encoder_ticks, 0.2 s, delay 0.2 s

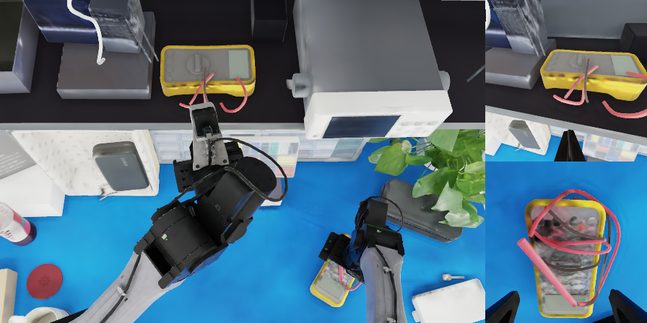R joints -17 76 49 -60 2 17, 205 -290 81, 5 -3 -100, -55 -84 0, 92. L joints -52 96 130 -66 -60 -28, 337 41 490, 94 21 -26, 22 -98 -2, 0. Camera 4 3 1082, 43 -5 -90, -2 -100 4
1858,2907,2606,1369,2065,2237,92,1457,3141,3530,1295,1360,1727,0

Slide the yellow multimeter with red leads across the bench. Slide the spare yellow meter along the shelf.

1857,2917,2592,1387,2065,2234,92,1485,3151,3532,1325,1381,1753,0
